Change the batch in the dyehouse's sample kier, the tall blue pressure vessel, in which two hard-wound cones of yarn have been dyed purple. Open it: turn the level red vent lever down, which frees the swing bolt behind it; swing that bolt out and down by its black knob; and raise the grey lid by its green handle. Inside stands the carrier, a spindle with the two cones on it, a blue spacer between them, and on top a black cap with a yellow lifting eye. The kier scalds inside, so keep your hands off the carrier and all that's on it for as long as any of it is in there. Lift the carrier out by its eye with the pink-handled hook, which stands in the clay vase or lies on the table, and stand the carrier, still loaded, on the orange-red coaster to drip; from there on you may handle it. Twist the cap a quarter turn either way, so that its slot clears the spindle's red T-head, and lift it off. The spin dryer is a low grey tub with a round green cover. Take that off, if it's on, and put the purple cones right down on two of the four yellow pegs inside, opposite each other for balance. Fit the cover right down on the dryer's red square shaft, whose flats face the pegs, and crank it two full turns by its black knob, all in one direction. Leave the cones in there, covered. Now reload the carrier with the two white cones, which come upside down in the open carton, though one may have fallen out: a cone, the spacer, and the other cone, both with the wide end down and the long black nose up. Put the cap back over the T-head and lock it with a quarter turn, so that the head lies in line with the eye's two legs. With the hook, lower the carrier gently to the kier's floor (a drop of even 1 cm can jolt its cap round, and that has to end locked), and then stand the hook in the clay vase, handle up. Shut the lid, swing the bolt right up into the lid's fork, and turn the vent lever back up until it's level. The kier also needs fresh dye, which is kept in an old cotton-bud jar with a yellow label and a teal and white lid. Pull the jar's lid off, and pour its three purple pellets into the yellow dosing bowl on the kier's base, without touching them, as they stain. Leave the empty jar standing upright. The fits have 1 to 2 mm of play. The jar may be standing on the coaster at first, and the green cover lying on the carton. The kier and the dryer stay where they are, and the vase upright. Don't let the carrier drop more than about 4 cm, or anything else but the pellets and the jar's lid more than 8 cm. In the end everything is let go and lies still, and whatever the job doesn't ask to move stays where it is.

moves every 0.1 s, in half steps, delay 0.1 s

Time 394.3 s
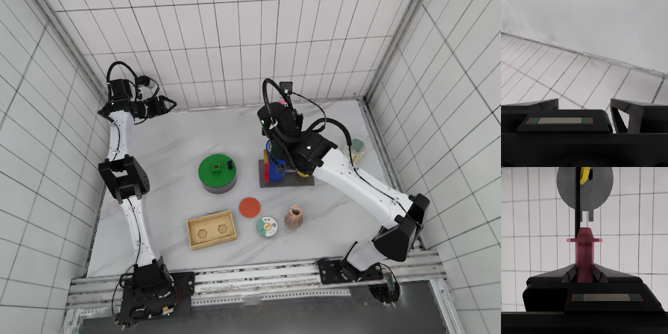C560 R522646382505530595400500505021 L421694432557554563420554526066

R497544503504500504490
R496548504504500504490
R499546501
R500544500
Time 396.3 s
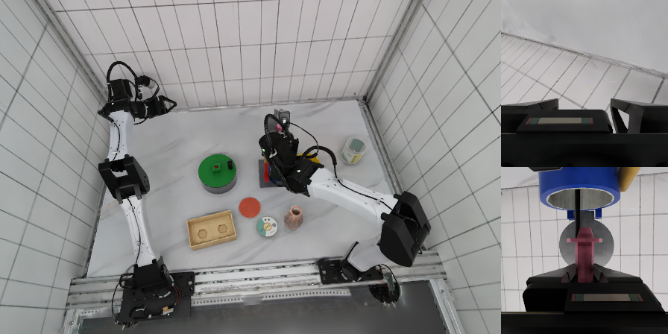C560 R523669381505528596400497506021 L421694432557554563420554526066

R501524496493498493490
R501524496493498493490
R503522497493498493490
R501522499493498493490
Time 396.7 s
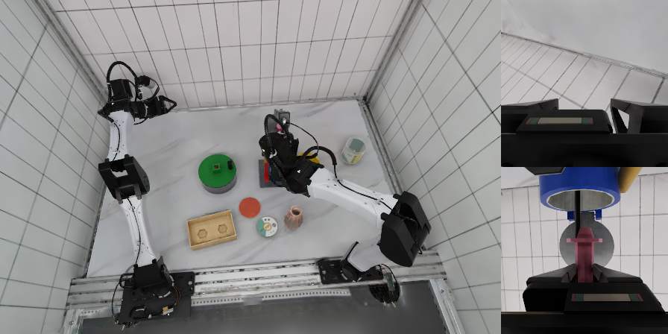C560 R523669381505529596400498506021 L421694432557554563420554526066

R500520497493498493490
R500518497494498494490
R501518499494498494490
R500516497494498494490
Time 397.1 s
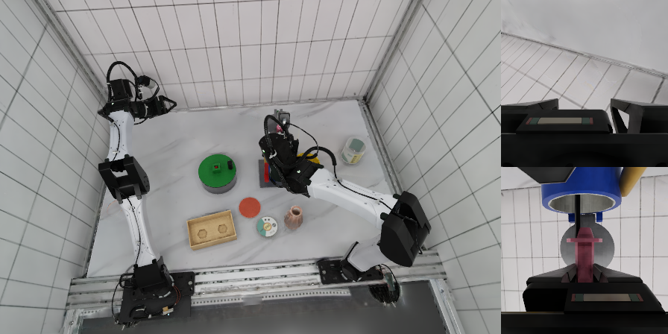C560 R523670381505529595400499506021 L421694432557554563420554526066

R499510499496498496490
R497506500
R496502501
R497502503
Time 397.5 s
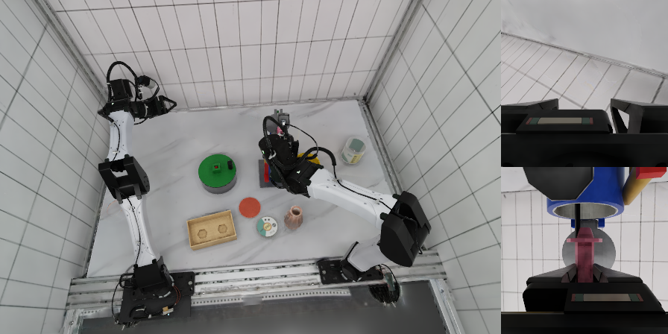C560 R523672381506531595400501506021 L421694432557554563420554526066

hold
hold
hold
hold
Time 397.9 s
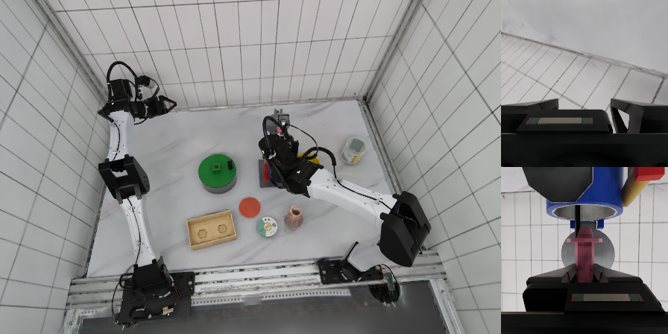C560 R523672381505531595400501505021 L421694432557554563420554526066

R501492499
R504488496503500503490
R510488493
R516488490
R516488490503498503490
R517490489
R517494489501500501490
R514496492
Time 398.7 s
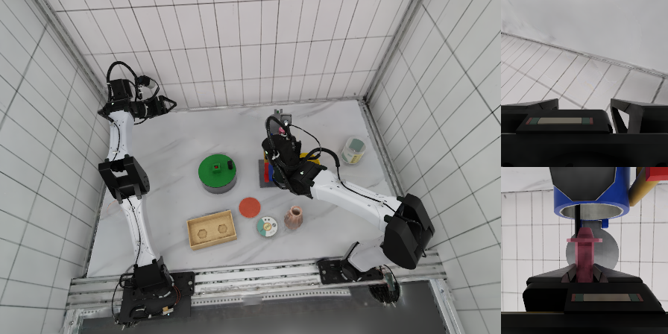C560 R525672380505531595400501505021 L421694432557554563420554526066

R513498493
R511500494
R509498494
R507494496
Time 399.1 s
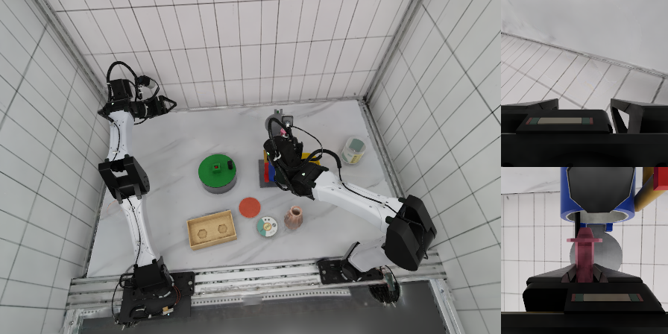C560 R526673379505532595400502505021 L421694432557554563420554526066

R504490496
R504488496
R504488496
R504488496
R503488497
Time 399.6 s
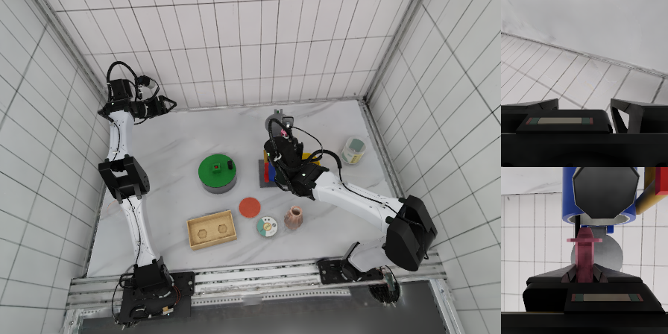C560 R527673379505532595400502505021 L421694432557554563420554526066

R501490499
R500496500
hold
hold
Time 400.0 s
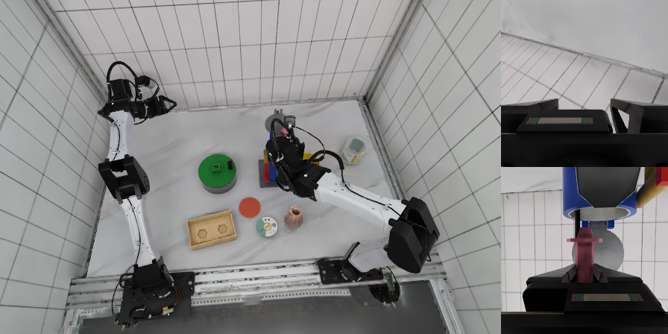C560 R527672379505531595400500505021 L421694432557554563420554526066

hold
R501490499497500497490
R501482499496500496490
R503466497494500494490
R503448497496500496490
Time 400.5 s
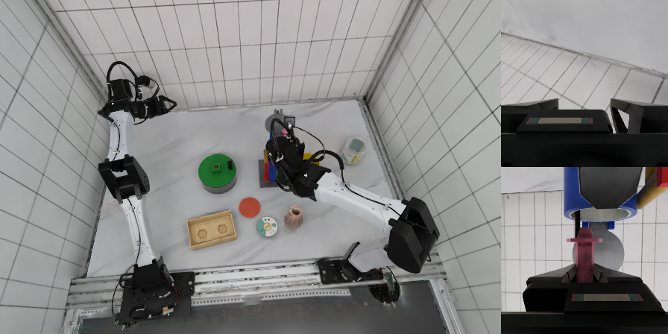C560 R527671379505532595400501505021 L421694432557554563420554526066

R501434499499500499490
R501432499500500500490
R503452497
R503474497
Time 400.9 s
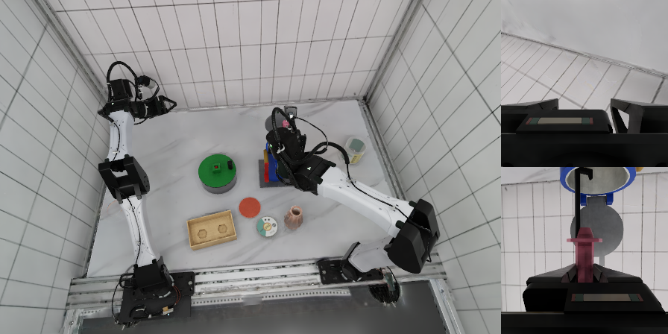C560 R527661379504530595400499505021 L421694432557554563420554526066

R504494496
R503498497
R501494499
R501492499
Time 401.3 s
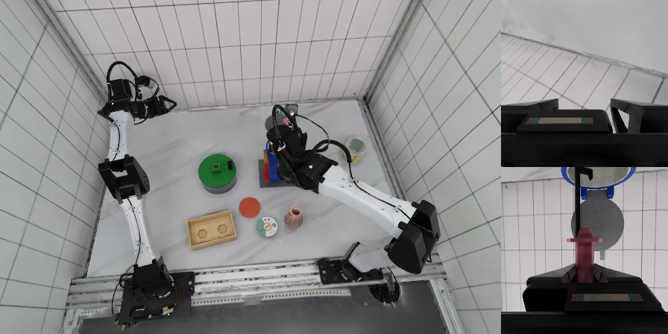C560 R527660379505531595400500505021 L421694432557554563420554526066

R500492500
hold
hold
hold
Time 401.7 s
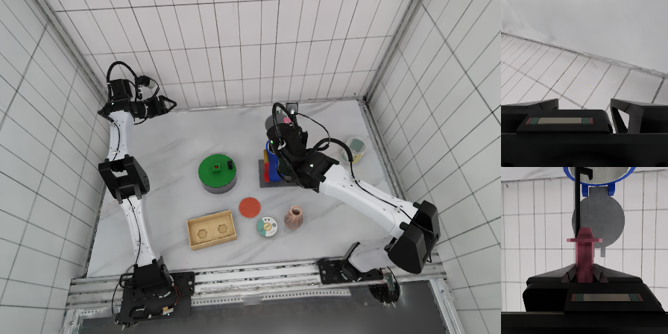C560 R527659379505531595400501505021 L421694432557554563420554526066

hold
hold
hold
R500500500497500497490
R500498497494500494490
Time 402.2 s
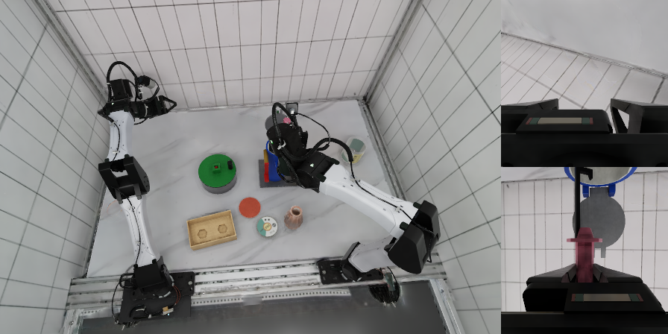C560 R527659379505531595400501505021 L421694432557554563420554526066

R499468487496498496490
R496446476499494499490
R516478439500490500490
R537520403500486500490
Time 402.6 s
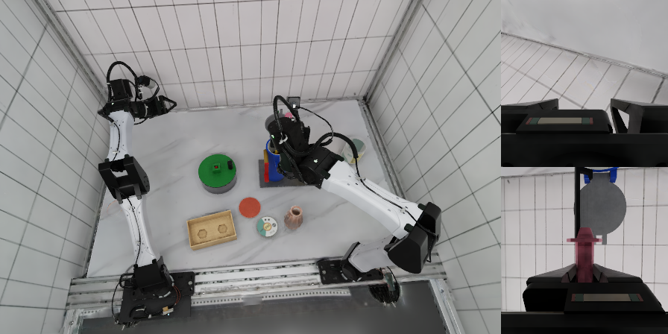C560 R528652378504531595400501504021 L421694432557554563420554526066

R558558371497488494490
R566568364497492491490
R557568366499494490490
R551572369499498487490
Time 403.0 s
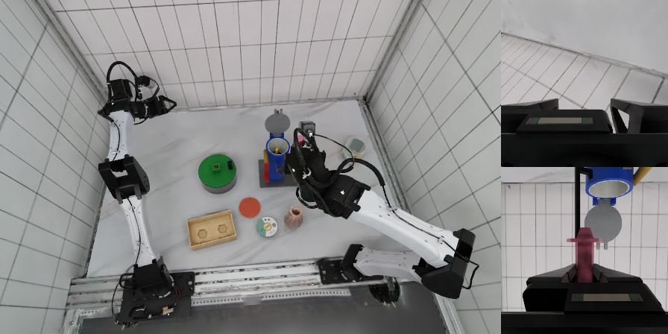C560 R535657357495531595400502494021 L421694432557554563420554526066

R536566376503496489490
R524562382506496489490
R508564403503494492490
R500564425502494493490
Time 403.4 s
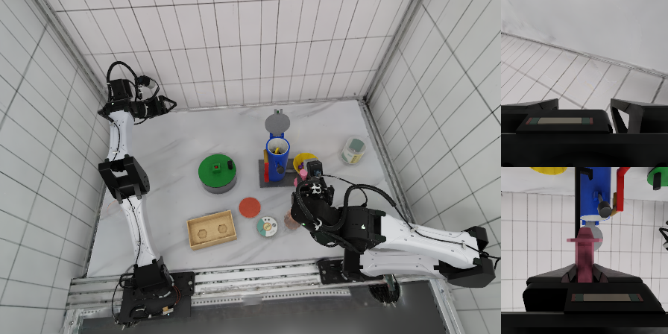C560 R534664335482531593402503480021 L421694432557554563420554526066

R506558463501502499490
R510552487503508503490
R516532502506510503490
R514516503507510502490
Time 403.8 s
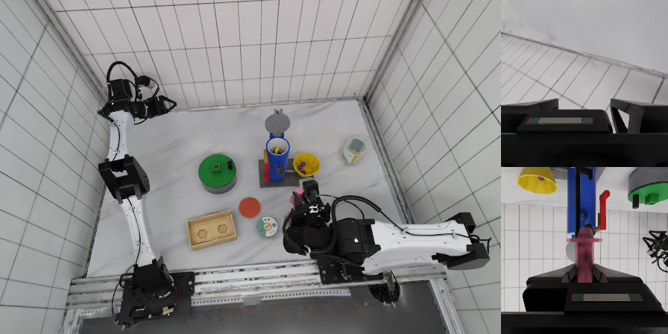C560 R532672328478534591403501477021 L421694432557554563420554526066

R514506503508508503490
R511506503508506500490
R511506503509506497490
R511506503509506497490
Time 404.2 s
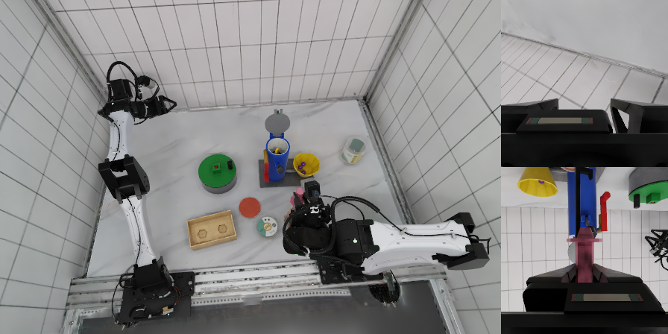C560 R532673328479534592402499478021 L421694432557554563420554526066

R511508503507506496490
R510508502507504496490
R507504502504502496490
R504502501
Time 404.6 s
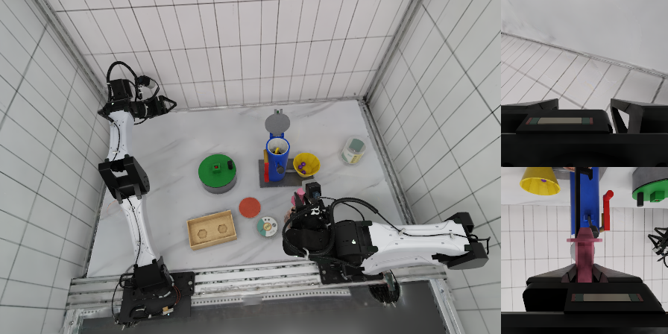C560 R533673328481531593402500480021 L421694432557554563420554526066

hold
hold
hold
hold
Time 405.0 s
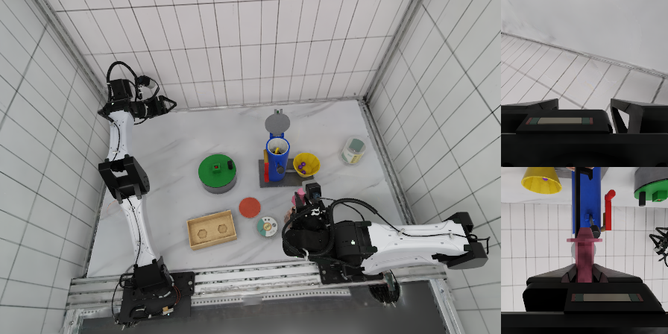C560 R534673328481531593402500480021 L421694432557554563420554526066

R504502499
R507502499500498500490
R504506499500498497490
R499510499500498494490
R490514498500498492490
R487516498499498490490
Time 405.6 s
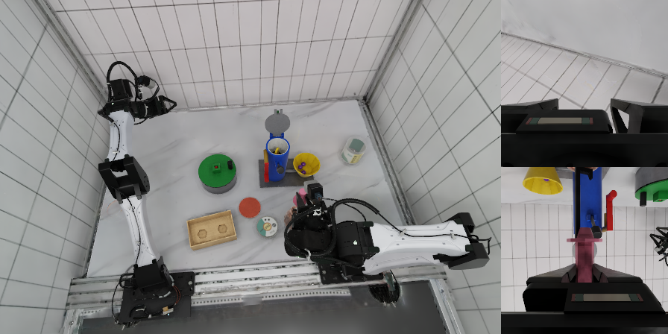C560 R535674328481531593402500480021 L421694432557554563420554526066

R484518498500498489490
R483516500500498489490
R484516498499498490490
R490514498499498499490
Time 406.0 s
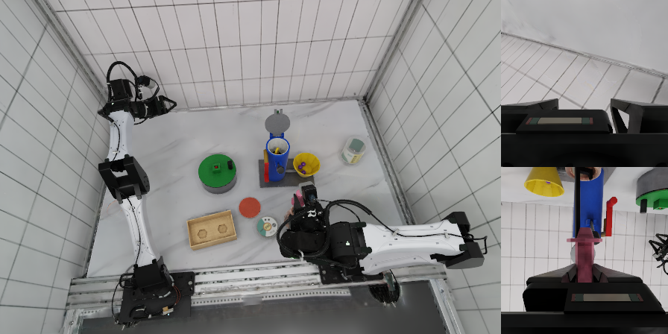C560 R533676328483532593402506480021 L421694432557554563420554526066

R499516499500498506490
R504514499498498513490
R504512499500498514490
R500510500500498514490
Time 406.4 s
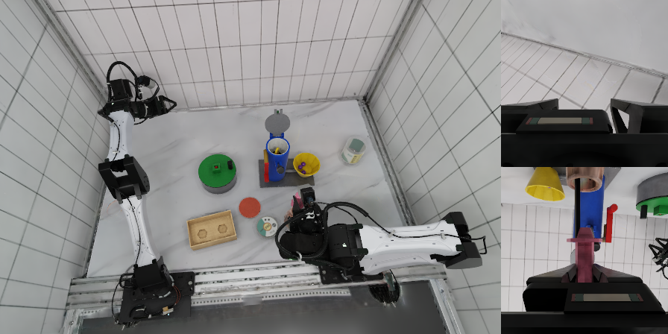C560 R534679328483532593402506480021 L421694432557554563420554526066

R499514499500498511490
R497514500500498508490
R497512500498498507490
R496512499500498506490
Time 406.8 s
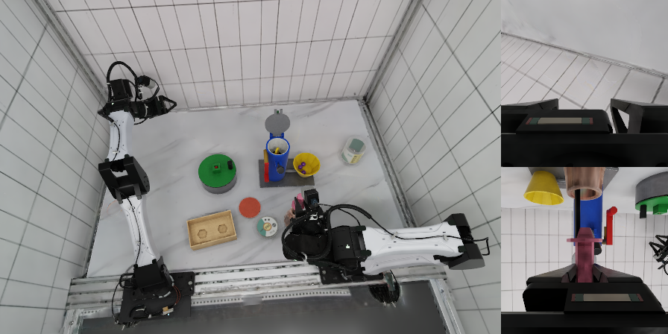C560 R535682328481531593402502480021 L421694432557554563420554526066

R496514499
R496516499
R494510500
R494510500
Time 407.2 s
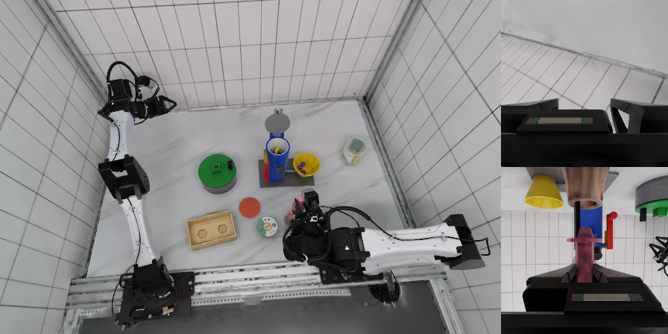C560 R535685328481530593402501480021 L421694432557554563420554526066

R493510498
R496514499
R496514499
R494516500
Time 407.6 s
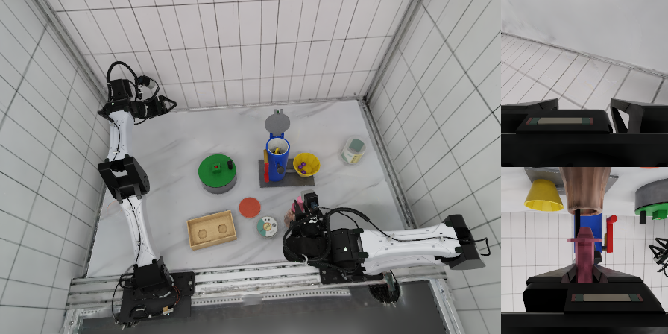C560 R535687328481530593402501480021 L421694432557554563420554526066

R493514498
R493514498
R493514498
R496516499
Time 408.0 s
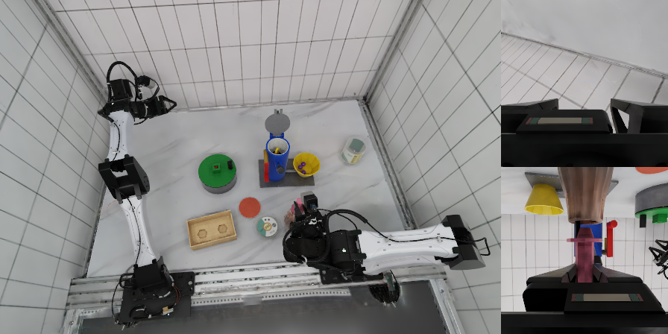C560 R535690328481530593402501480021 L421694432557554563420554526066

R496516499
R496516499
R496516499499500501490
R496514499
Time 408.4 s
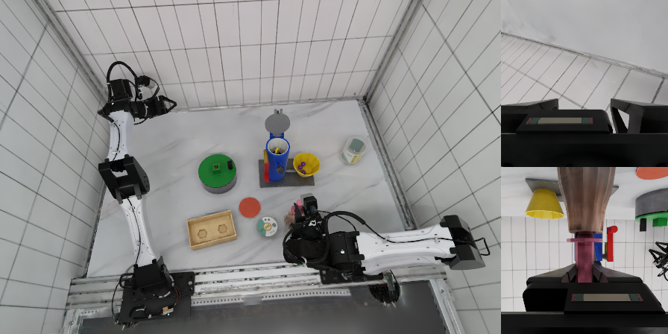C560 R536693328481530593402501480021 L421694432557554563420554526066

R496508499
R496504499
R496502499
R494502500
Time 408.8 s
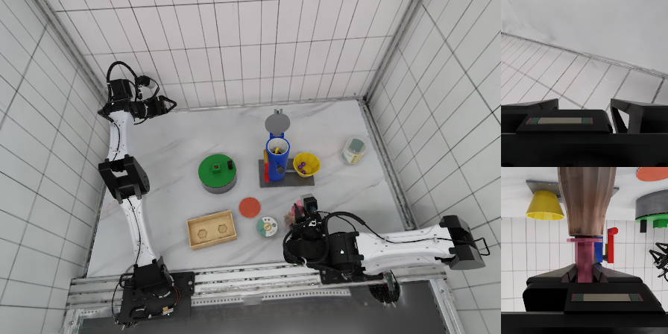C560 R536693328481530593402501480021 L421694432557554563420554526066

R496502499
R496502499
R496502499
hold
hold
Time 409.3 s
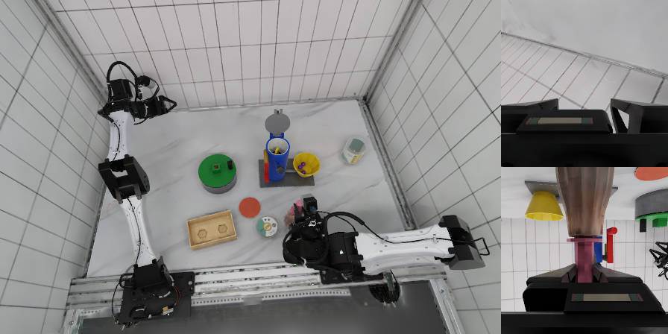C560 R535694328481530593402500480021 L421694432557554563420554526066

hold
hold
hold
R500500500500500500526
R500500500500500500526
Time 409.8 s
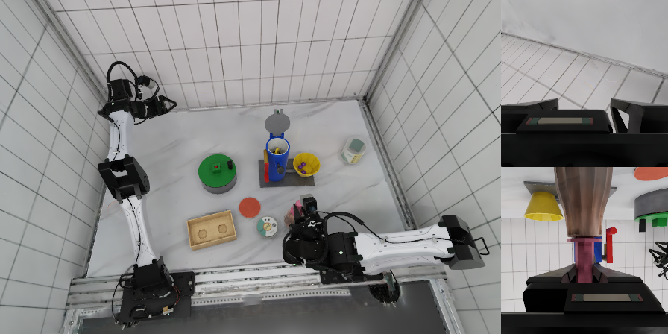C560 R535694328481530593402500480024 L421694432557554563420554526066

R500500500499500499518
hold
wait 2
R507490499500500494500 L531486492494504489500
R514480497500502492500 L561474482490510476500
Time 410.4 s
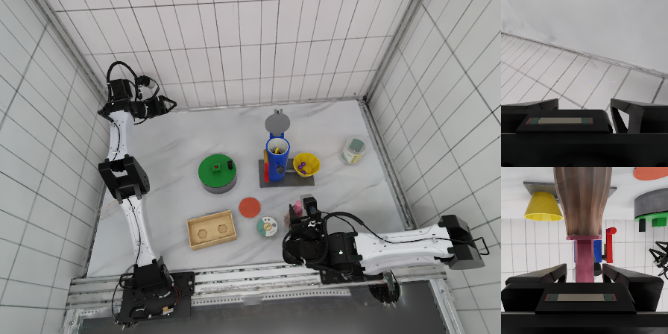C560 R535694328481530593402500480046 L421694432557554563420554526066

R516460490502502490500 L602460467479516459500
R514444486502502490500 L635450455471520444500
R512440486501502496500 L654432446465524439500
R510442490501504501500 L655412441465524439500
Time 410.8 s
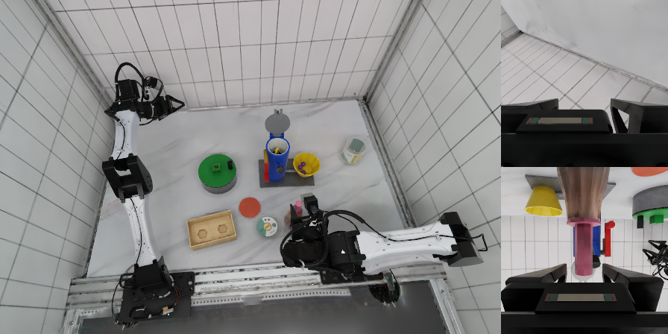C560 R535688326480532593402501479046 L433694429568550554432570523066

R511462494503502503500 L648394443468524442500
R510478496 L641390438468524444500
R510492499 L639396437467526449500
R508492500 L640404434464528451500
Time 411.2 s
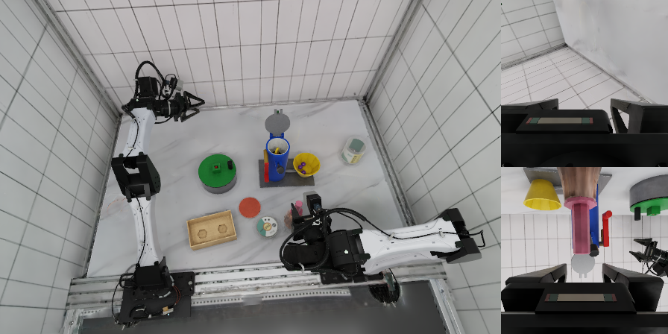C560 R535683324479532592402498479046 L456684422585537537455588514066

R506490503 L638414433461528457500
R506488503 L637420428460530461500
R506488503 L635424427462528467500
R506488503 L635426427464528471500
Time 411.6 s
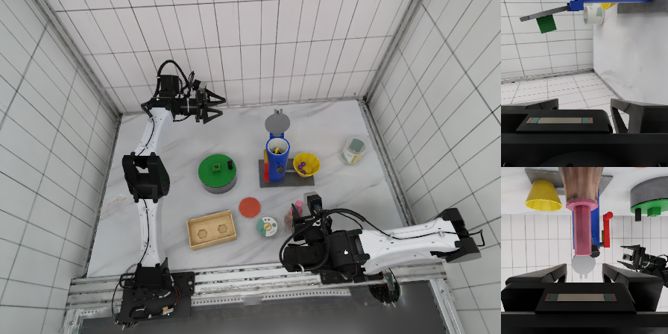C560 R535683324480532592402499479046 L478677414595526519473596500066

R503490503 L635432427469526477500
R501492501 L635436430475524480500
R501496501 L625448439479518487500
L615454449483512491500
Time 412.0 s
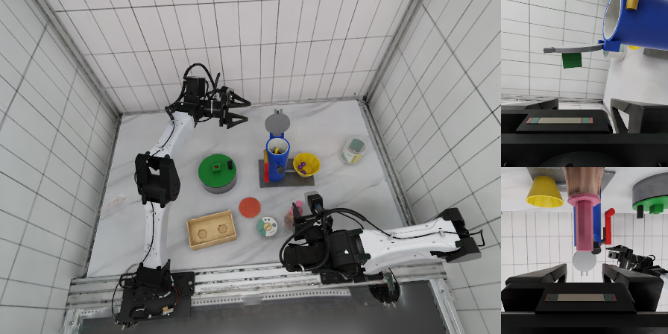C560 R536682325480531593402499480046 L501673404598519503482597485066

L582470470489506494500
L555490488490500498500
L528496500493496501500
L507498510496492501500
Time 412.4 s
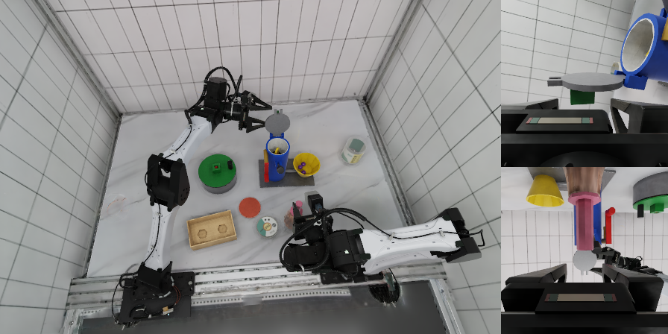C560 R536682325481531593402499480046 L516670397599516495483597480066

L503500511499494501500
L501500510
L501500507
L501500507
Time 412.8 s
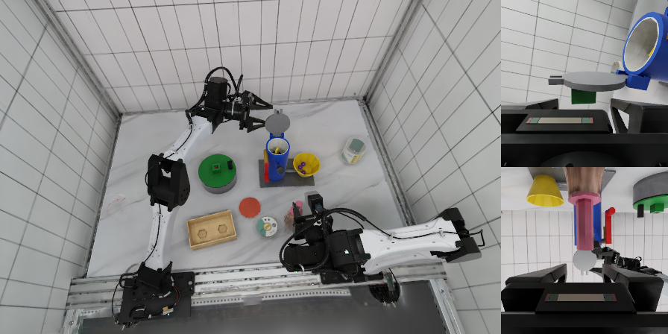C560 R536682325481531593402499480046 L516670398599516496483596478066

L501500507
L501500504
L501498504
hold
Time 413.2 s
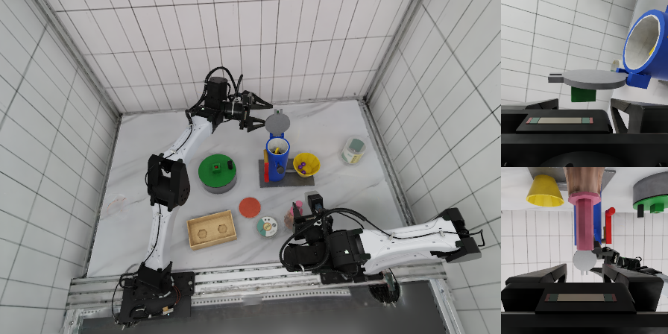C560 R536682325481531593402500480046 L516670398599517497483596478066

hold
L501504501
L500508500
L500508500
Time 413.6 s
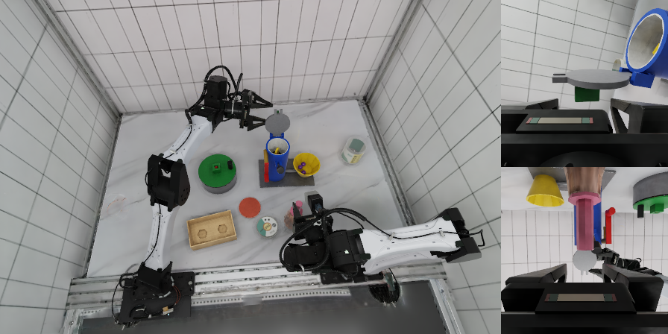C560 R536682325481531593402500480046 L516669399599516498484596479066

L501506499
L500506500
L500506500
L500506500
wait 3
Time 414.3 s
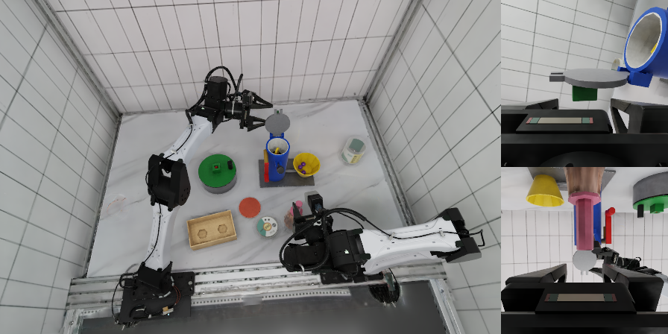C560 R536682325481531593402500480046 L516670399599516498483596478066

L506498500
L511496500501498499500
L513494502
L516492502504498499500
L520494500
L523494500
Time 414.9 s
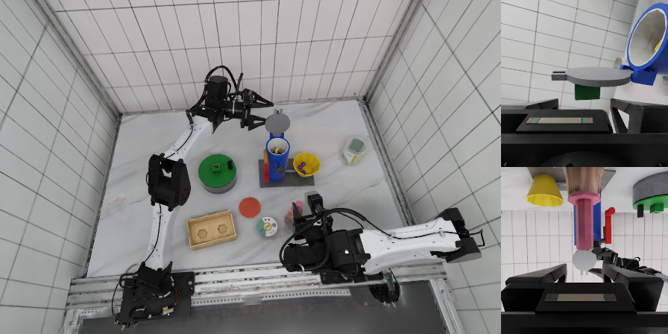C560 R536682325480531593402500480046 L517669399599516499484597480066

L523492500
L518488502503498500500
L516492499
L516496499501500499500
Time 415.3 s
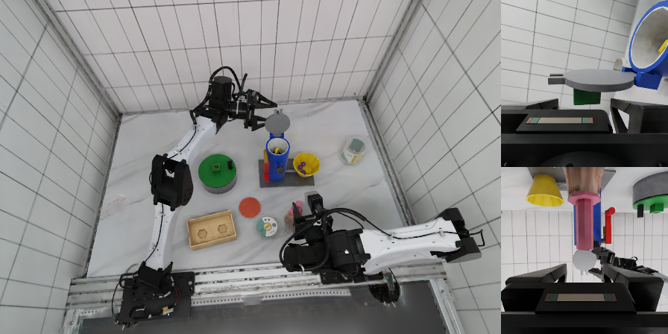C560 R536682325480531593402500480046 L520670399599516498484597480066

L516502499
L518506499497500500500
L518510499
L516508499
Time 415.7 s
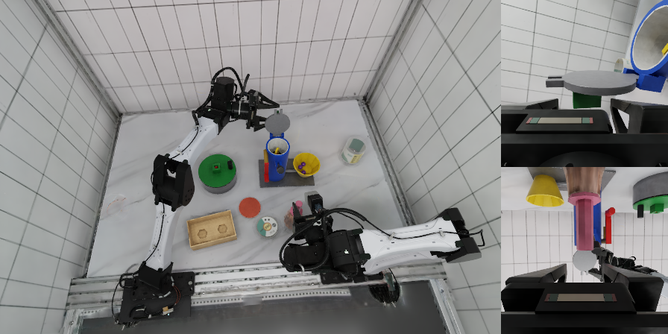C560 R536682325481531593402500480046 L522671399599516498484597479066

L511502500
L506498500
L504498501
hold
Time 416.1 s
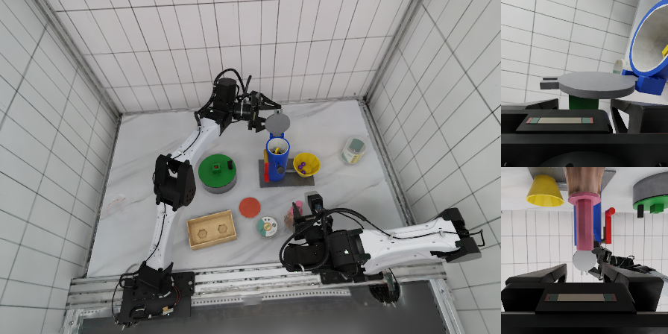C560 R536682325481531593402500480046 L523671399599516498484596479066

hold
hold
hold
hold
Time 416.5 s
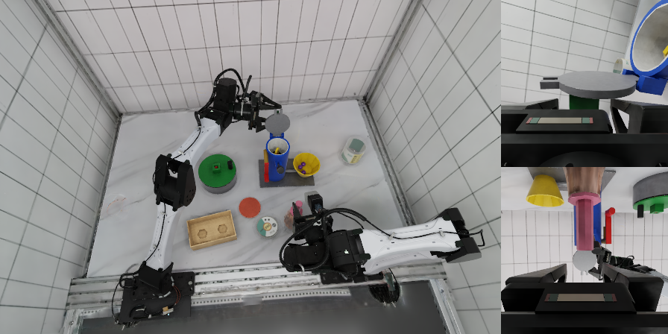C560 R536682325481531593402500480046 L524671399599516498484596479066

hold
hold
hold
L500498500499500501462
L500498500500500500462
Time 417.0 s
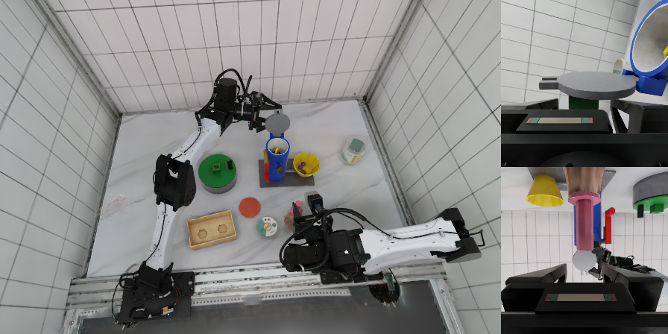C560 R536682325481531593402500480046 L524672399599516498484596479058

L499498499499500501479
L500500497497500500494
L500500497497500500494
L500500497497500500494
L499498493507500502504
L496498490516500502500
L497492486530500502500
